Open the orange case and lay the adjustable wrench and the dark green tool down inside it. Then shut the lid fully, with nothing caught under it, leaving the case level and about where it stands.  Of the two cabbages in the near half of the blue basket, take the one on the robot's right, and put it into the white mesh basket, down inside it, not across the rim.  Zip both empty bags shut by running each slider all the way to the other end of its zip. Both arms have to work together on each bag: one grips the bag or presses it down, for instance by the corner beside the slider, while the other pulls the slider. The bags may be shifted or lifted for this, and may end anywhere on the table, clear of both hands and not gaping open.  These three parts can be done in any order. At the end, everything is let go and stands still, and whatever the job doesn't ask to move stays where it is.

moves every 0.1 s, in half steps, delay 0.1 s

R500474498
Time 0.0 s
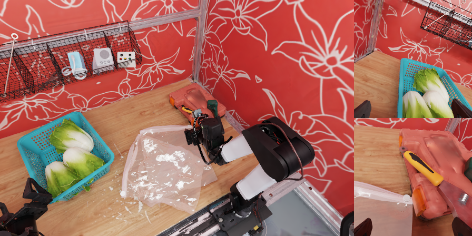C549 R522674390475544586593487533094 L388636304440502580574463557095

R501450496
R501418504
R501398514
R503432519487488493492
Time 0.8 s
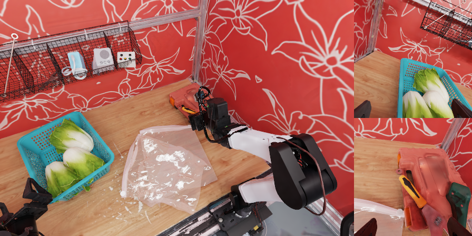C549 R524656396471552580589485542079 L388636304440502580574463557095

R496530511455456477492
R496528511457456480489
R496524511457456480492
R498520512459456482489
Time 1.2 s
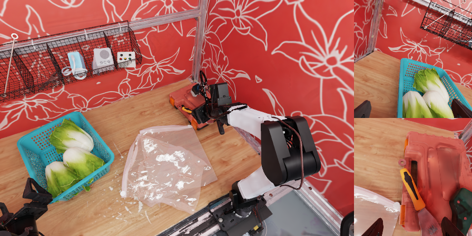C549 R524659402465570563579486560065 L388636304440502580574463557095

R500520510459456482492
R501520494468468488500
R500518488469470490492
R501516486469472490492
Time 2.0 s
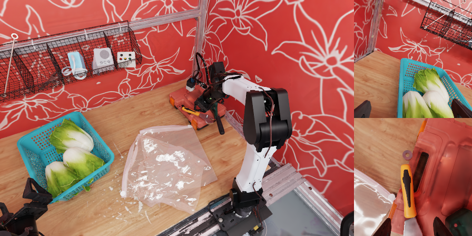C549 R525662409463586534559493580047 L388636304440502580574463557095

R502508498476482496500
R504506501476482496500
R504508491480486496500
R503508482484490499500
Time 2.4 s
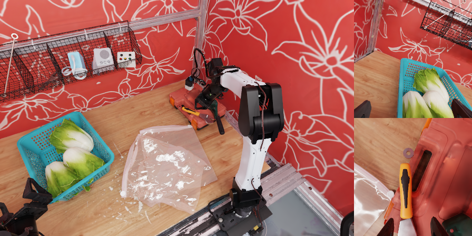C549 R525662412464590526553496585044 L388636304440502580574463557095

R502506478487494502500
R501504484489496502500
R500502488491498502500
R500500490493498503500
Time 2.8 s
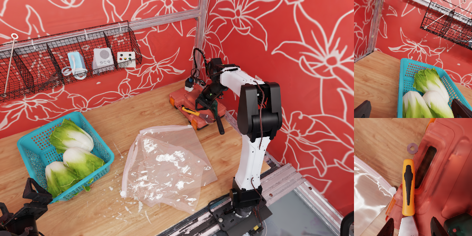C549 R525663410465591522551499586044 L388636304440502580574463557095

R499500494493498503500
R499502496
hold
hold
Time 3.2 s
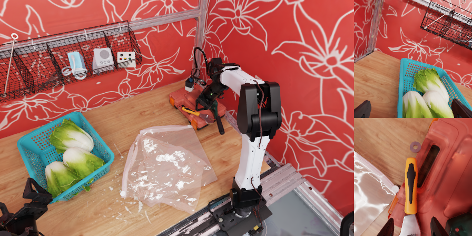C549 R525663409464591520551501586044 L388636304440502580574463557095

hold
hold
hold
R500520500502502500500
R498538500
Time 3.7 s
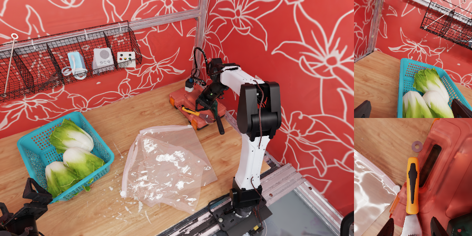C549 R525663409463591520550502586044 L388636304440502580574463557095

R496554497502504500494
R496554499502506500494
R495540505504506501500
R492532509504504501500
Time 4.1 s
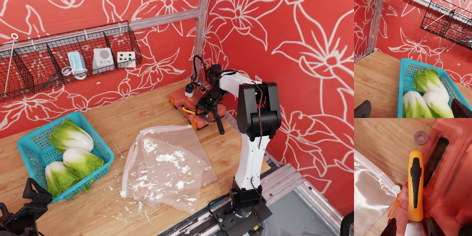C549 R525671408463591519551502586038 L388636304440502580574463557095

R492530511
R493532507
R494526501
R494524499
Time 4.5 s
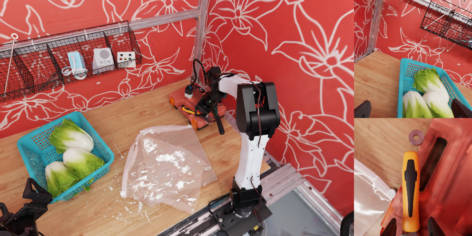C549 R525674410463591521552501586038 L388636304440502580574463557095

R494524499
R492528499
R493530497
R493526497
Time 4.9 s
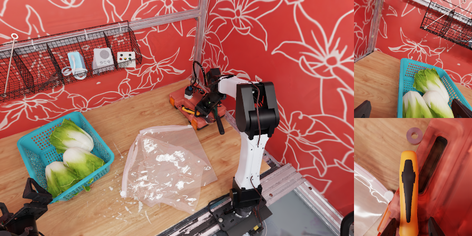C549 R525675411463590522552501585038 L388636304440502580574463557095

R493520497
R493520493
R494520491
R494520491
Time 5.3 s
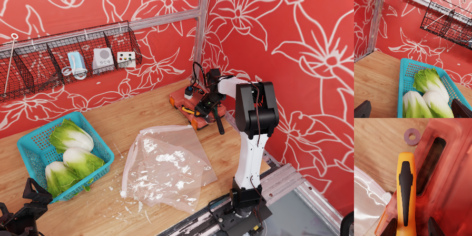C549 R525676411463590523552500585038 L388636304440502580574463557095

R494520489
R494520489
R496518487494502497500
R499518484493502497500
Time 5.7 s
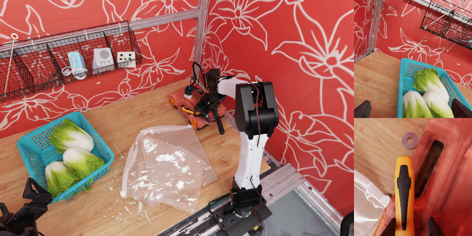C549 R524676412462589525553499585038 L388636304440502580574463557095

R501518482493500497500
R503516484493500497500
R503516484493500497500
R503516484491500496500
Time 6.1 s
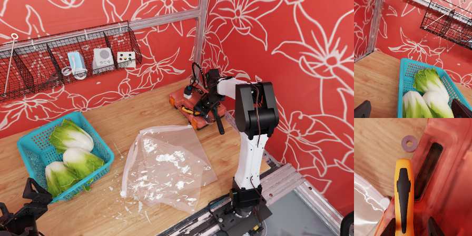C549 R524676412462589526553498585038 L388636304440502580574463557095

R503508482491500496500
R502498480491500496500
R502498480491500496461
R502498480491500496461
R503500482491500496480
R503500482493500497479
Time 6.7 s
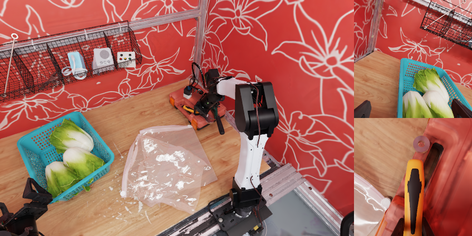C549 R523676412462589525553498585021 L388636304440502580574463557095

R503500482493500497479
R503474482493500497490
R503450482493500497490
R512420468493504497490
R520390461496508499490
R532394451506518499490
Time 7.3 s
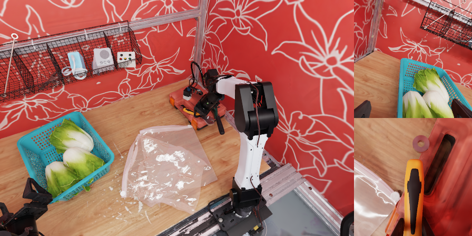C549 R524675406465592516554506584021 L388636304440502580574463557095

R539396442514524501490
R540410449520526502490
R542426449520528502490
R547440456520530502490
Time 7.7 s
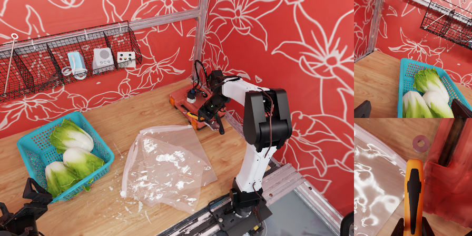C549 R528669392468593517562507578021 L388636304440502580574463557095

R545444464522528502490
R545440466524530502490
R545438468526530503490
R542440469526528503490
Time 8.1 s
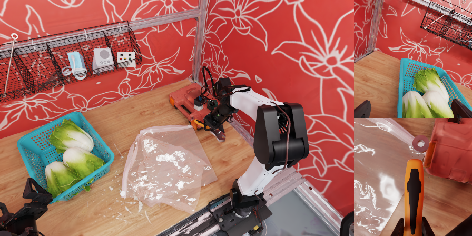C549 R535668378471594520573507568021 L388636304440502580574463557095

R543444465524530500490
R544448459522530500490
R542454459520528500490
R542474461518528499490
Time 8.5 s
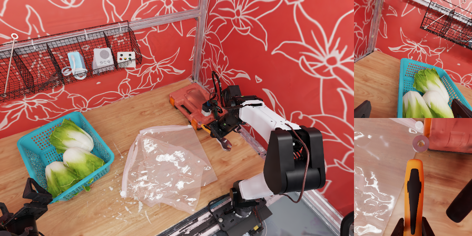C549 R540667369475593526580505560021 L388636304440502580574463557095

R539494465518528499490
R530520483518520501490
R521530510520514500490
R513534537524508500490
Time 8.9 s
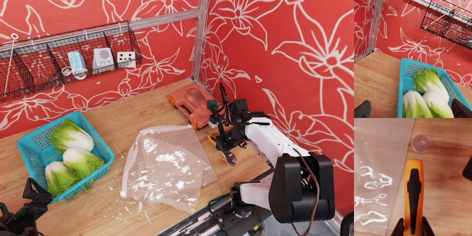C549 R544677358478595524585507551021 L388636304440502580574463557095

R508528552529506499490
R507508558531504500490
R507500560531504500490
R507494562532504502490
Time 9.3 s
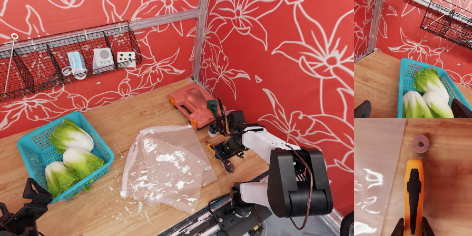C549 R544685358478595524586507551021 L388636304440502580574463557095

R506494556528502501490
R507492552526502501490
R507486550524502500490
R506490542520502500490
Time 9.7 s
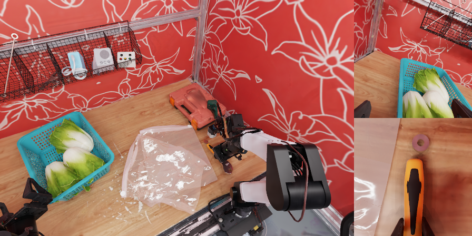C549 R544689361478593529586505551021 L388636304440502580574463557095

R507486536518502499490
R509490530514502499490
R509492526513502498490
R510496524513502498490
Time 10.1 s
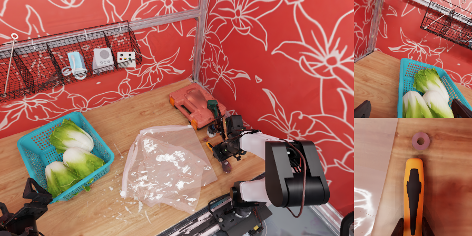C549 R544690363477592532586504551021 L388636304440502580574463557095

R508498520511502498490
R509498518509502498490
R510498514506502499490
R510498510506502499490
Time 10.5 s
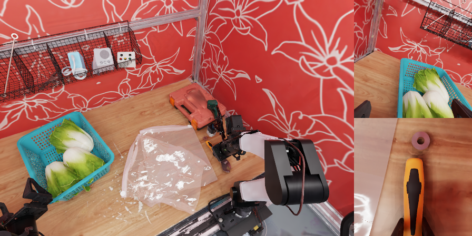C549 R544690364477591534586503551021 L388636304440502580574463557095

R511498508
R511498508
R511498506
R511498506
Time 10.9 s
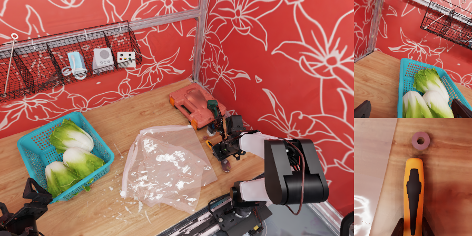C549 R544690364477591535586503551021 L388636304440502580574463557095

R511498506
R511498506
R511498506
R511498506
R511498506
R511498506
R511498506503502496522
R511498506503502496522
R511498506503502496518
R500500500500500500500
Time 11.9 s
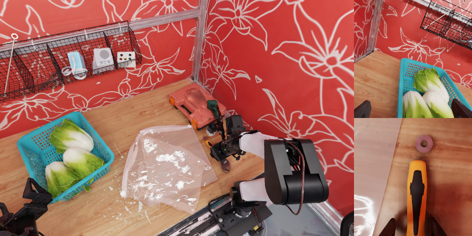C549 R543690364475590535585504552041 L388636304440502580574463557095

hold
hold
hold
hold
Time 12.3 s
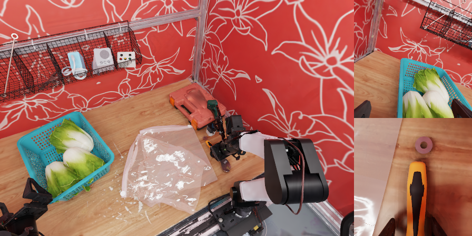C549 R543690365475590535585504552041 L388636304440502580574463557095

R502476498
R502452498
R502414500
R502380509
R504356523510500500500
R505354519510500500500
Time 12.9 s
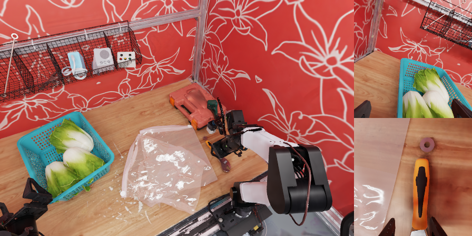C549 R542676365474591533585505552041 L388636304440502580574463557095

R511382530504510499500
R516406546505520497500
R524438570505530497500
R527460586505536495500
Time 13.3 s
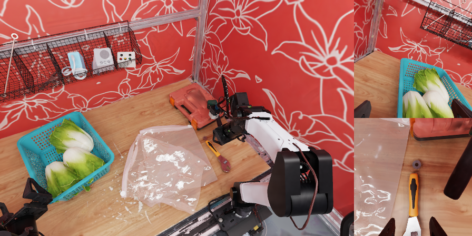C549 R543667371478592531589507544041 L388636304440502580574463557095

R528468591509536494500
R528462599516536493500
R528456601521534494500
R524452598523530494500
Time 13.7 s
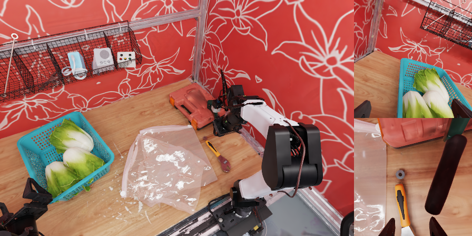C549 R546669379485594530595506531041 L388636304440502580574463557095

R522452590523526496500
R519452573521520496500
R518452564521516496500
R517452560521514496500
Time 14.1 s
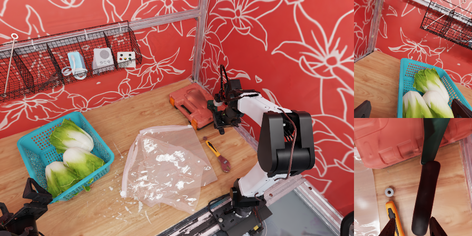C549 R548669386489594532598504521041 L388636304440502580574463557095

R516454558521512496500
R516454558521512496500
R516452556521512496500
R514452556521512498500
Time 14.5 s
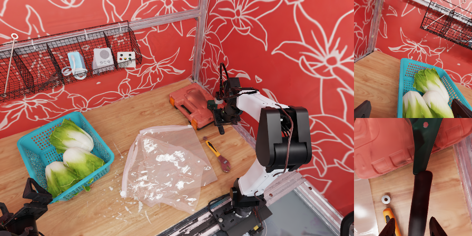C549 R549670389491594532599503517041 L388636304440502580574463557095

R514452556521510498500
R513452551521508498500
R512452545519506497500
R513452539519504497500
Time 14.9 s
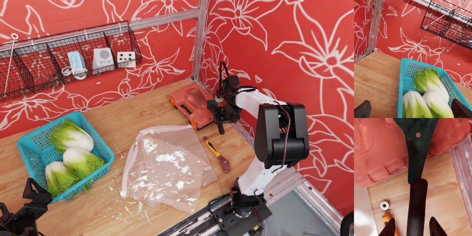C549 R549670391492594533599503514041 L388636304440502580574463557095

R511452537519504497500
R512454535519504495500
R512454535519504497500
R511458530517502497500
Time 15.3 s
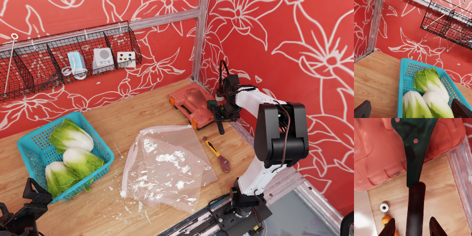C549 R549667394493593536599502513041 L388636304440502580574463557095

R507470520513502498500
R504480509508500500500
R504488503
R502490500
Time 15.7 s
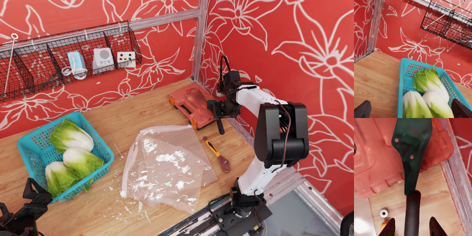C549 R550665396494592539599501513041 L388636304440502580574463557095

R502492500
hold
hold
hold
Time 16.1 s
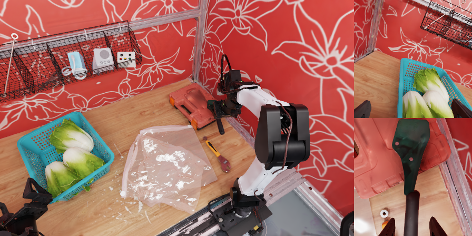C549 R550663396494591541599501512041 L388636304440502580574463557095

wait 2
R499520504500504500500
R499536508500508498500
R497546507500510500500
R495556503496508499500
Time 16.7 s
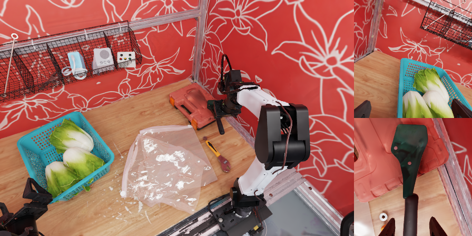C549 R550664398495590544599501511041 L388636304440502580574463557095

R497556504494506499500
R495556503492504499500
R494548499492504500500
R494546497492504500500
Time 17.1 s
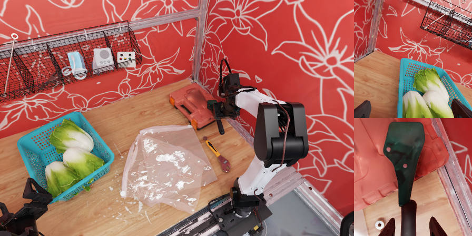C549 R551668399496590544600500509041 L388636304440502580574463557095

R493544497492502500500
R493548495492502500500
R493552495490502500500
R493550493490502500500
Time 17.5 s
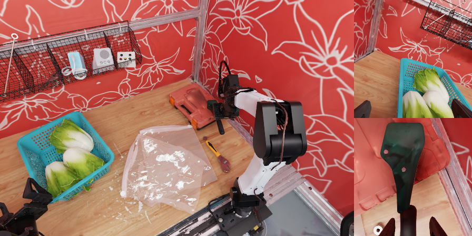C549 R551670400496589545600501508041 L388636304440502580574463557095

R493544493492502500500
R494538489492502500500
R494534489492500500500
R494532489490500500500
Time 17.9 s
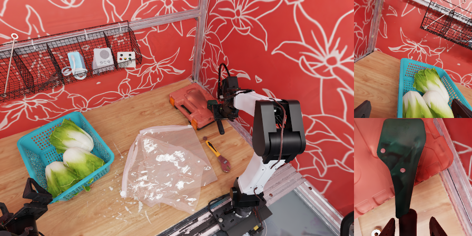C549 R551672401496589545600501508041 L388636304440502580574463557095

R494532487490500500500
R494532487490500500500
R494528487492500500500
R494518491494500499500
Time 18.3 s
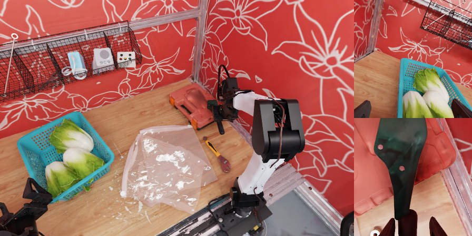C549 R550675399496591542600501508041 L388636304440502580574463557095

R494508497
hold
hold
hold
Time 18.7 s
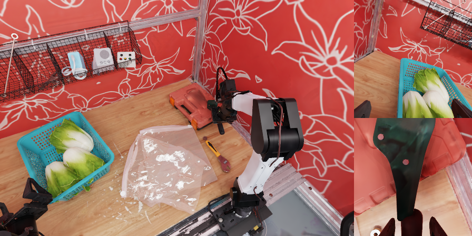C549 R550676399496591541600501508041 L388636304440502580574463557095

hold
R502498500500500500460
R502498500500500500460
R502498500500500500478
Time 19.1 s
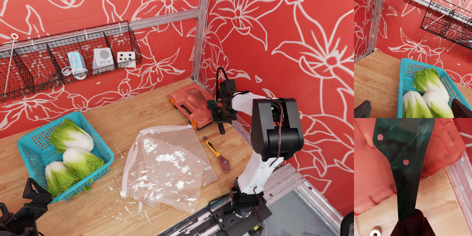C549 R550676399496591541600501508022 L388636304440502580574463557095

R500498500500500500478
R500498500500500500478
R500472500
R500446500
R508420487500496500490
R515394483506490501490
R529402467512478502490
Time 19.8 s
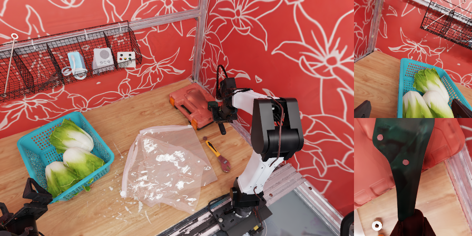C549 R550673395497594534600500509022 L388636304440502580574463557095

R539414452516468503490
R538434450516466503490
R532460439511460504490
R527474432509454506490
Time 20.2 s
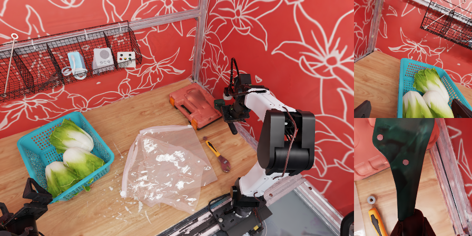C549 R559665387494593536598500519022 L388636304440502580574463557095

R524476435509454506490
R524484439513452505490
R519494442515448505490
R505496462515456507490
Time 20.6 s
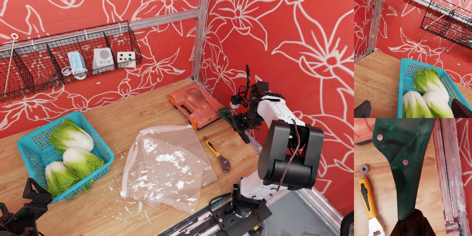C549 R567667374487594532593501536022 L388636304440502580574463557095

R493516482515468507490
R483532503517476507490
R482552511517484507490
R486552520519488506490
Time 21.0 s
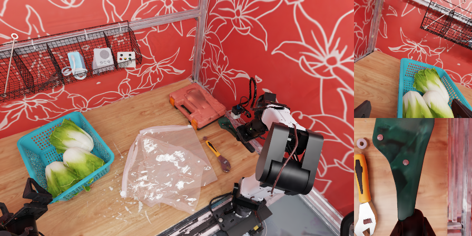C549 R566677369483594528590503544022 L388636304440502580574463557095

R490532531519492506490
R493522535521494506490
R493516537521494506490
R492518533521494506490
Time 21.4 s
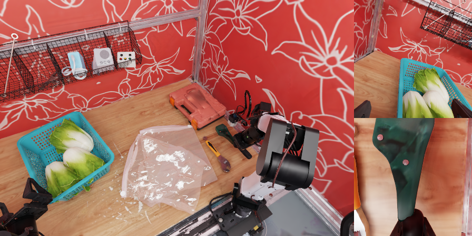C549 R567684370483594530589502545022 L388636304440502580574463557095

R489516526517494507490
R489510526517494507490
R491502527517494507490
R491496527517494507490
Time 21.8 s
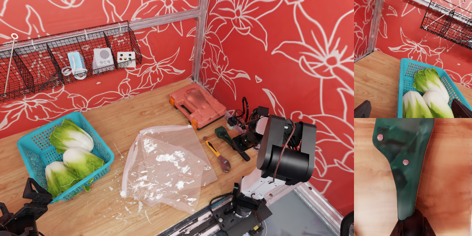C549 R567689371484594530589501545022 L388636304440502580574463557095

R489494524515494507490
R490498521515494509490
R488502518513494508490
R487506514511494508490
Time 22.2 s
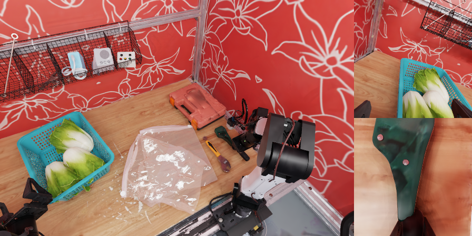C549 R567690372483593533589500546022 L388636304440502580574463557095

R488502510509496508490
R489500506507496507490
R489498504505496507490
R489500504505496507490
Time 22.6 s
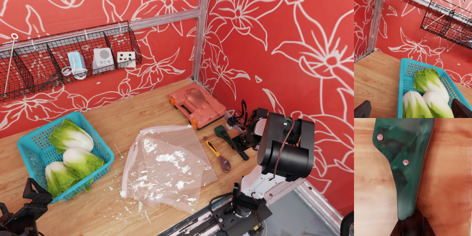C549 R567690373483592534589500546022 L388636304440502580574463557095

R489498504505496507490
R489498504505496507490
R489500504505496507490
R489500504505496507490
R489500504505496507490
R491500502503498505490
R492500500
R494500499
